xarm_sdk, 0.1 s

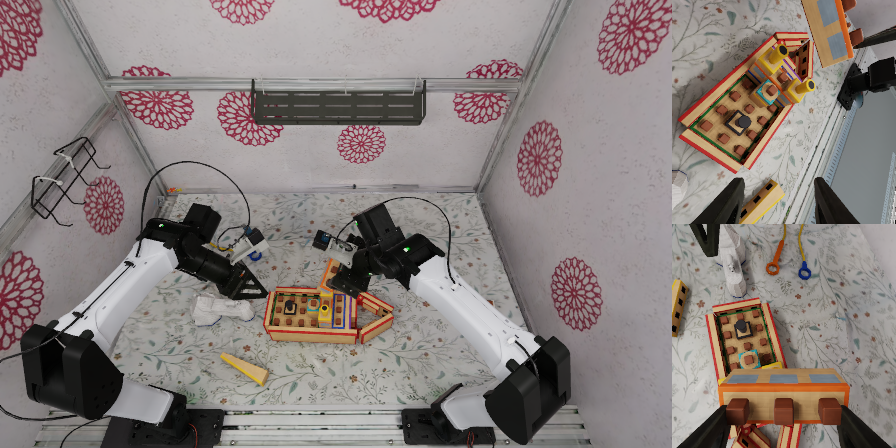R 275 -60 234, 32 58 -75, 93 -33 14, 77. L 240 117 210, -6 -70 -71, -70 -48 54, 50. Camera -130 -65 890, 63 1 -77, 0 -100 -1
right.set_servo_cartesian([275.1, -59.6, 234.0, 169.2, -40.1, 77.5])
right.set_gripper_position(711)
left.set_servo_cartesian([240.2, 117.4, 210.4, 142.8, -27.5, -36.3])
left.set_gripper_position(467)

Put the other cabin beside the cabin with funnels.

right.set_servo_cartesian([236.9, -98.0, 238.1, 169.9, -31.7, 81.0])
right.set_gripper_position(336)
left.set_servo_cartesian([198.8, 143.1, 195.9, 150.0, -28.7, -46.3])
left.set_gripper_position(459)
